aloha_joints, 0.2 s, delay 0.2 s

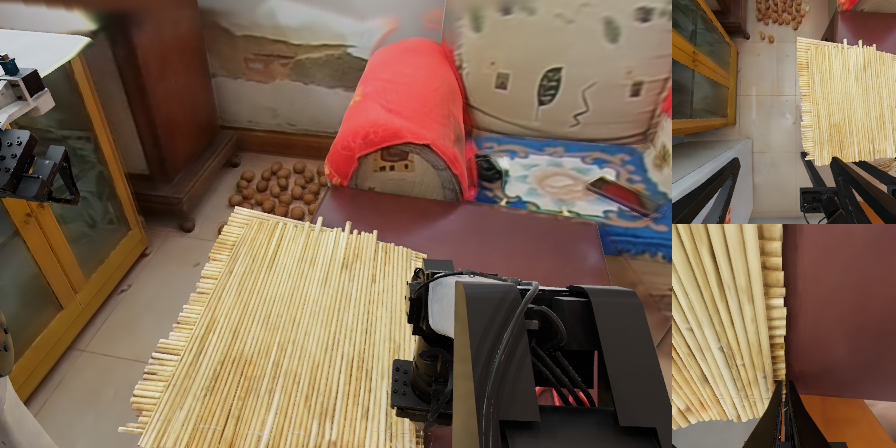R joints 7 90 47 -48 0 5, 235 -149 28, -1 0 -100, 4 -100 0, 8. L joints 40 91 110 -88 18 37, 282 346 312, 46 -1 -89, -1 -100 1, 95. Camera -97 -87 631, 76 14 -63, 18 -98 0
[0.693, 1.583, 1.922, -1.531, 0.314, 0.642, 1.00, 0.129, 1.567, 0.821, -0.839, 0.000, 0.086, 0.08]

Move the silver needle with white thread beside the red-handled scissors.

[0.693, 1.583, 1.922, -1.531, 0.314, 0.642, 1.00, 0.145, 1.566, 0.817, -0.832, -0.002, 0.105, 0.08]
